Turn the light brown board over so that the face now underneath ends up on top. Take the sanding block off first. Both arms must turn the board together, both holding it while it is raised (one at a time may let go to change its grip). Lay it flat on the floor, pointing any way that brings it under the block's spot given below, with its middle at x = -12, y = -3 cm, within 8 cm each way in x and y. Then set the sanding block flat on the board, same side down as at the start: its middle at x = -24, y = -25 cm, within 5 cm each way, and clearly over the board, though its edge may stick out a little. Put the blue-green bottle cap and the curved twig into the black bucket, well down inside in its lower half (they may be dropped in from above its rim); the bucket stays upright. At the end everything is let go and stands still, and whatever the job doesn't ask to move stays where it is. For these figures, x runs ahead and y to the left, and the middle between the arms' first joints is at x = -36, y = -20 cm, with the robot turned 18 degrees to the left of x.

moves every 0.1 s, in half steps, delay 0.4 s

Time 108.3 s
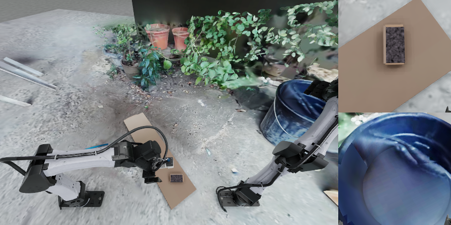C548 R673595364559555559570501429089 L495670303552585504499505400088

hold
hold
hold
hold
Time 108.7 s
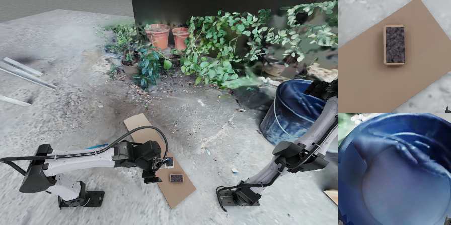C548 R673595364559555559570501429089 L495670303552585504499505400088

done
